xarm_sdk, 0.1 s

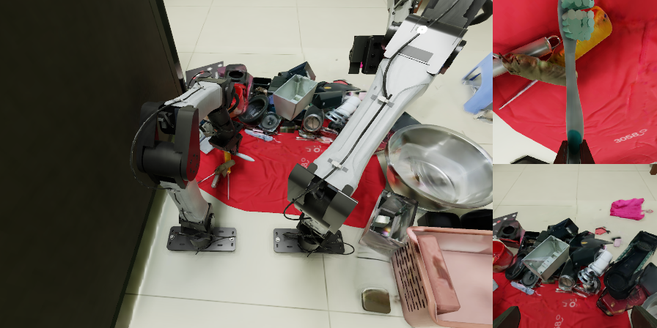R 262 -253 434, 88 0 -48, 0 -100 -1, 92. L 256 70 108, -1 -22 -98, 83 -55 11, 10. Camera -251 0 730, 59 4 -81, 3 -100 -2
right.set_servo_cartesian([261.8, -252.7, 434.0, -179.1, -61.3, -0.9])
right.set_gripper_position(850)
left.set_servo_cartesian([256.3, 69.8, 107.7, 173.5, 10.7, 54.9])
left.set_gripper_position(94)

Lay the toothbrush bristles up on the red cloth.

right.set_servo_cartesian([261.8, -252.6, 434.0, -178.9, -61.2, -1.0])
left.set_servo_cartesian([241.1, 36.3, 98.9, 171.3, 10.4, 44.6])
left.set_gripper_position(0)
